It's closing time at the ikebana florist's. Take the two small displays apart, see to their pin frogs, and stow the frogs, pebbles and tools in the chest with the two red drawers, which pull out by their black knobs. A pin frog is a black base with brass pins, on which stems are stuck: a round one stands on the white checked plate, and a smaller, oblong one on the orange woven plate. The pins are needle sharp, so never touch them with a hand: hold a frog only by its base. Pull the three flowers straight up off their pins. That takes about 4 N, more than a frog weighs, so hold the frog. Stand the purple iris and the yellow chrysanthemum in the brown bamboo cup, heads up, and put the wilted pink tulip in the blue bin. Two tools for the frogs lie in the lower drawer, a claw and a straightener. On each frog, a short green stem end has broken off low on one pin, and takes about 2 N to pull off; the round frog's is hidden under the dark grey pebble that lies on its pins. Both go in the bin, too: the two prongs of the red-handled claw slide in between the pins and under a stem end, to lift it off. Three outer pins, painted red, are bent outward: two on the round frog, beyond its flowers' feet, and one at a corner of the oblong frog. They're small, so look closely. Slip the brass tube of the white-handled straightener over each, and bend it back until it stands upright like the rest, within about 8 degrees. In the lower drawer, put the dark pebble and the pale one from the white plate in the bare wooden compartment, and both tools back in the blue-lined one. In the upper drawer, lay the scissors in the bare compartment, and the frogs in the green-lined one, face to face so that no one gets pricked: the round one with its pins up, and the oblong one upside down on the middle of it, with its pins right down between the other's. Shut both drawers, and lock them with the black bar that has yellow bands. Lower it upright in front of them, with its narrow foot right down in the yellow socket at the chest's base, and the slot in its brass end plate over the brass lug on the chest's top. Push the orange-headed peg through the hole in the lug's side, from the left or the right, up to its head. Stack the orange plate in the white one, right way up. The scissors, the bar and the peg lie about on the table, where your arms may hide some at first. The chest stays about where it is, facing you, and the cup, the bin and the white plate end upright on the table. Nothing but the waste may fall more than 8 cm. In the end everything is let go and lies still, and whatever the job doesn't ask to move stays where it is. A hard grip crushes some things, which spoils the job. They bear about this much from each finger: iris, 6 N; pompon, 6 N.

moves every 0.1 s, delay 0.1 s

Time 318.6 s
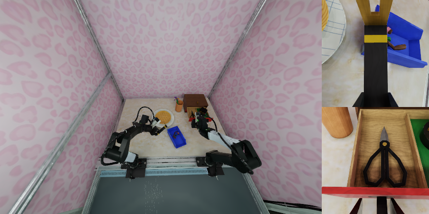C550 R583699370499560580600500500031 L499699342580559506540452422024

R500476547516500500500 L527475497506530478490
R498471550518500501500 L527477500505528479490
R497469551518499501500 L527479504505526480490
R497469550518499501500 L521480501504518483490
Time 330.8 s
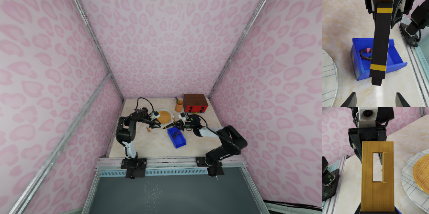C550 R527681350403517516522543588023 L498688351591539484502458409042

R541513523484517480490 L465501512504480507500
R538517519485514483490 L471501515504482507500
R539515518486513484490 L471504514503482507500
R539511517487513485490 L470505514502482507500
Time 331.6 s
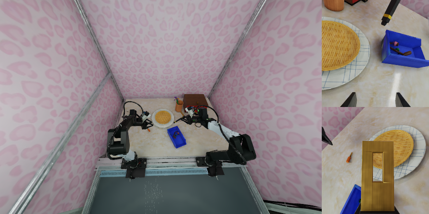C550 R549680365421548538559544567023 L480687355586547519537466414042

R539503519491513487490 L469503514503482506500
R539505520491513487490 L468503514503481506500
R538507521491513488490 L468503514503482506500
R539508521491513488490 L467502515504481506500
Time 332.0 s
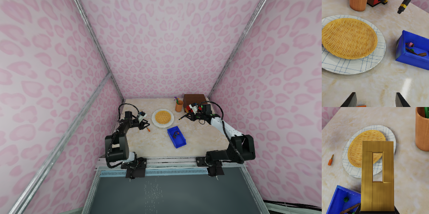C550 R561678372433558546573539556023 L471687356580549535553470420042

R541507522490514487490 L466501516505480506500
R539506521491513488490 L467501515504481506500
R540506521491514488490 L466500516505480506500
R542507520491514488490 L464499517505480507500
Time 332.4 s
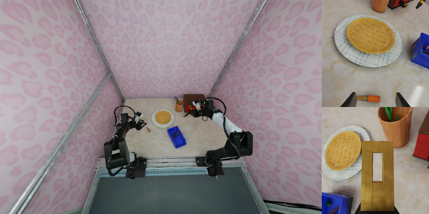C550 R572678379448568552584532544023 L462687358571551549567476430042

R540508519491514488490 L465500515505481506500
R541507521492514488490 L464498516505480507500
R542506522492515488490 L463498516506480507500
R542505523492515488490 L463497515506480506500
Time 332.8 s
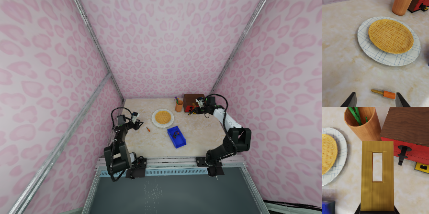C550 R583678386463575554592523531023 L454687360559552562579481441042

R543509523492518487490 L458496517507477507500
R542513522492520486490 L453495518508474508500
R535519518491520486490 L450494518508473508500
R530522515491520487490 L448493517509472508500
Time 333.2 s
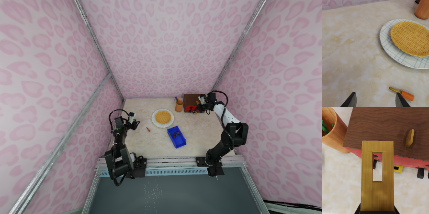C550 R593679394482581556598511516023 L444687362543552574589487457042

R520521514492516490490 L450494516508474508500
R512518514494512492490 L455495513507476507500
R506512511496508495490 L465494512506481506500
R505510512497506497490 L474493510506487505500
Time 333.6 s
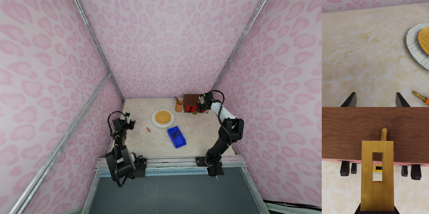C550 R599684399497585552600501503023 L434688364524551583597493476042

R506508514498505499490 L481491508505491504500
R506508516498504500490 L484491507505493504500
R505509514498503501490 L486492507504494504500
R504508510498503501490 L487492507504495503500
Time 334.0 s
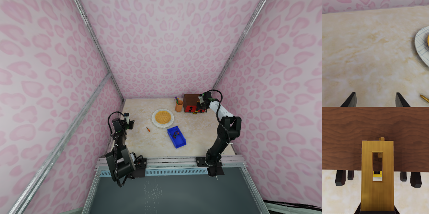C550 R599686402500586551600499501023 L431688365519550584598494481042

R503507509498502501490 L490493506504496503500
R502506511 L493495504503497502500
R503506512 L496497503
R503508512
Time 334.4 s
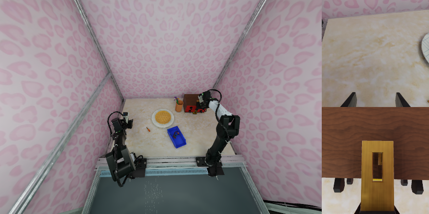C550 R599687405500586551600499501023 L428686366514548587599498485042

R502508509498502500490
R502507506498502500490
R503505504498502500490 L501502499
R504504503498503501490 L501502499
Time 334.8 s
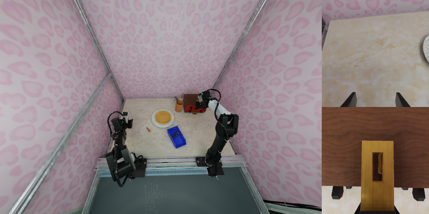C550 R599688406500586551600499501023 L428686367514547587599498485042

R503504503498503501490 L501502499
R502505502 L501502499
R502505499 L501502499
R502503499
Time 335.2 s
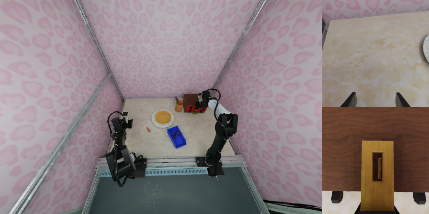C550 R599688408500586550600500500023 L428686367514547587599498485042

R501500499
hold
hold
hold
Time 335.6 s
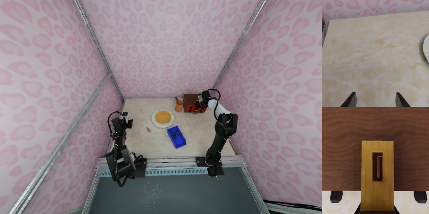C550 R599689407500587550600500499023 L428686367514547587599498486042

hold
R502501500
R503502500
R503503500
R502502500
R501503500
R501503500
R501502500
R501502500
R500502500
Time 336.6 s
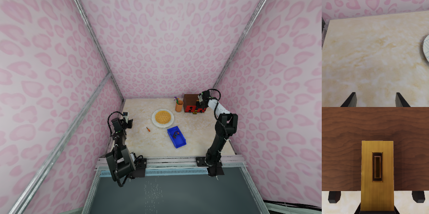C550 R600689407500587550600500499023 L428686367514547587599498486042

R499502500
R499502500
R499503499
R499502499
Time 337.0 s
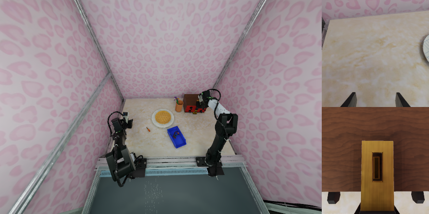C550 R600689407500587550600500498023 L428686367514547587599498486042

hold
hold
hold
R500502502502499500490
R500506504
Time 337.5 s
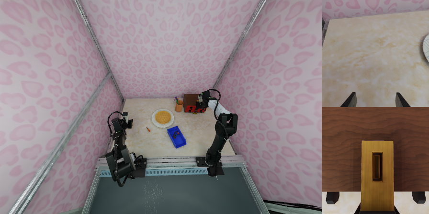C550 R600690407500587550600500499023 L428686366514548587599498486042

R500510503
R500510504
R500513501
R500515500500500500490
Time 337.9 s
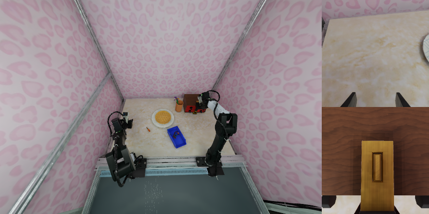C550 R600693407500586550600500499023 L428686366514548587599498486042

R500512500
R500506500
R500504500
R500507497497500500490
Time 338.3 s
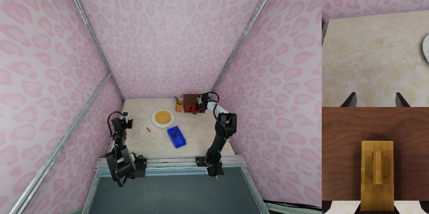C550 R600695407501586551600500499023 L428686366514548587599498485042

R500510495496500500490
R500512493495500500490
R500514492494500500490
R500516490493500500490
R500519488492500500490
R499520487491500500490
R500519488492500500490
R499519488492500500490
R499519488492500501490
R499519488492500501490
R499519488492500501490
R500518488492500500490
R500515488492500500490
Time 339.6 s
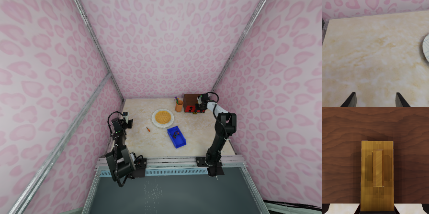C550 R600697407500587550600500499023 L428686366514548587599498485042

R500514488493500500490
R499514488493500500490
R500507494496500500490
R500500500500500500490
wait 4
R500500500500500500523
R500499500500500500523
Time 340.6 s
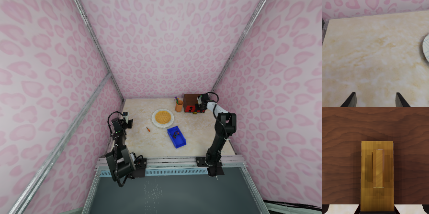C550 R600697407500587550600500499027 L428686366514548587599498485042

R500498500500500500515
R500492503
R500482498502500500500
R500476492501500500500
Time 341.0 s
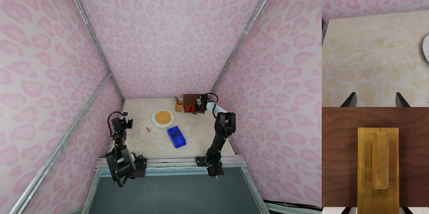C550 R600700406500588547600500499045 L428686366514548587599498485042

R500464491503500500500
R500451494506500500500
R500452499508500500500
R501460503508500500500
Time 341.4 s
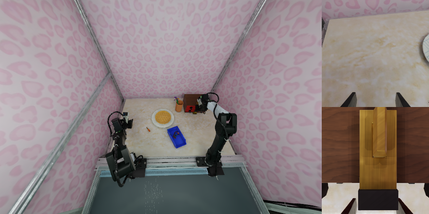C550 R600696402500590544600500499045 L428686366514548587599498485042

R501473503506500500500
R501480503504500500500
R501480504505500500500
R501479505505500500500
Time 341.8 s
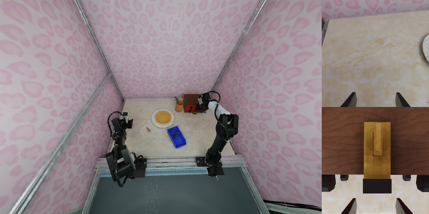C550 R600693402500589545600500499045 L428686366514548587599498485042

R501480505505500500500
R500484504505500500500
R500490502503500500500
R500497501
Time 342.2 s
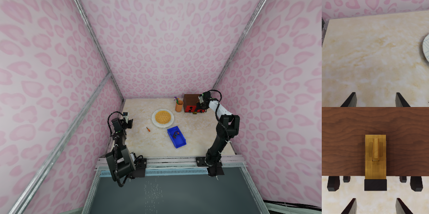C550 R600688403501587549600500499045 L428686366514548587599498485042

R499502501
R499503501
R499502501
R500502501
R500502501
R500502501
R499502501
R500502501
R500502501
R500502501
R500502501
R500502501
R500502501
R500502501
R499502501
R489503498501499500500
R478503496
R467506490501497500500
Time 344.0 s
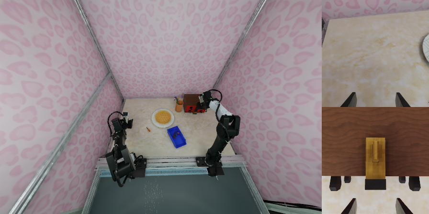C550 R600687403500586550600500500045 L428686366514548587599498485042

R458508483500496500500
R463504481501496500500
R466497482502497499500
R466494483503498499500
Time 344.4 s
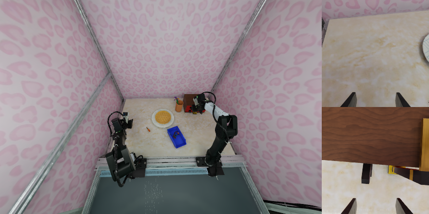C550 R587692399496588548600501507045 L428686366514548587599498485042

R462496481503497499500
R460500478502497499487
R462501478501497499487
R463501479502498499492
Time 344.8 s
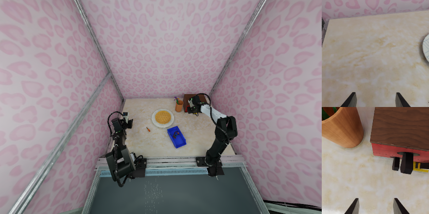C550 R574693394492587548599501515036 L428686366514548587599498485042

R477498485
R477499484502500499500
R475498484502499500500
R468500481502498499500
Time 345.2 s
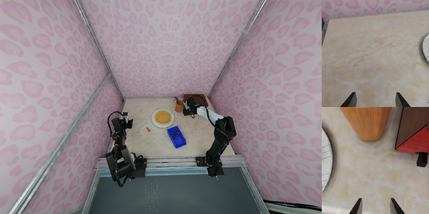C550 R563695390490588547598501519032 L428686366514548587599498485042

R475499483
R475499483502498499500
R475501483501499499500
R469503480501498499500
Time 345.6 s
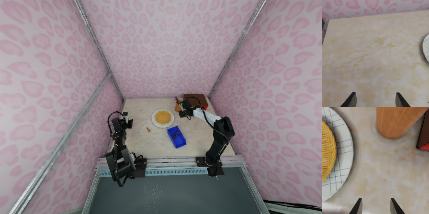C550 R552696386487587547597501525032 L428686366514548587599498485042

R476502483
R476505484500498499500
R476508484500498498500
R469510481500497498500
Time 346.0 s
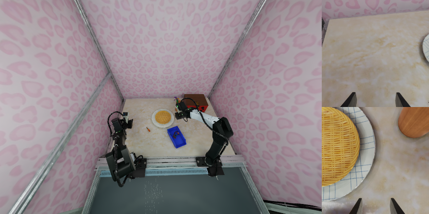C550 R542695381483587547595502531032 L428686366514548587599498485042

R475510484500498498500
R475510486500498498500
R474508487500499498500
R467508485500498498500
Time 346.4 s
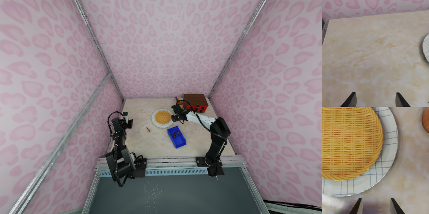C550 R533698375481587545593502536032 L428686366514548587599498485042

R473505488
R474504488501498498500
R474505488501498498500
R467506486501497497500
